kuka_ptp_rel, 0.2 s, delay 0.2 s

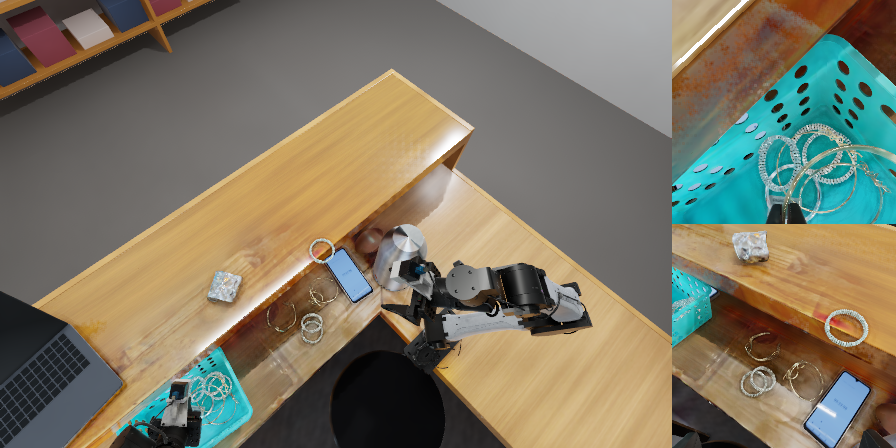R joints 50 44 86 -74 15 9, 146 -204 386, 72 47 -52, 54 -84 -1, 79. L joints 10 66 51 -41 26 50, 299 286 168, 57 -34 -75, -68 -70 -20, 5. Camera 68 21 1092, 34 -30 -89, -67 -75 0

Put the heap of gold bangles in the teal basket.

R: GRIP(79.3)
L: PTP_REL {A1 -1.05, A2 3.39, A3 -2.72, A4 4.68, A5 -0.85, A6 1.15}
L: GRIP(0.0)
